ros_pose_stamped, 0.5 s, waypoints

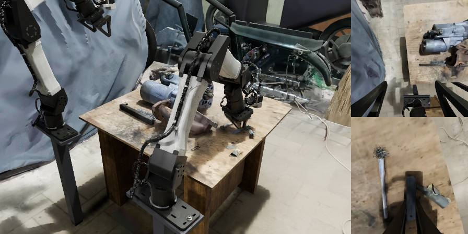R 471 -224 19, 31 -10 -95, -28 -96 1, 17. L 275 323 318, 47 1 -89, -2 -100 -2, 94. Camera -405 -691 602, 64 59 -49, 67 -74 0
right_pose: {position: {x: 0.4709, y: -0.2237, z: 0.0186}, orientation: {x: 0.977, y: -0.137, z: 0.163, w: 0.028}}
right_gripper: {position: 0.0167}
left_pose: {position: {x: 0.2748, y: 0.3231, z: 0.3182}, orientation: {x: -0.971, y: 0.011, z: -0.240, w: 0.006}}
left_gripper: {position: 0.0940}

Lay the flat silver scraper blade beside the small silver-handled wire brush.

right_pose: {position: {x: 0.4720, y: -0.2181, z: 0.0201}, orientation: {x: 0.976, y: -0.135, z: 0.168, w: 0.023}}
right_gripper: {position: 0.0105}
left_pose: {position: {x: 0.2748, y: 0.3230, z: 0.3182}, orientation: {x: -0.971, y: 0.011, z: -0.240, w: 0.006}}
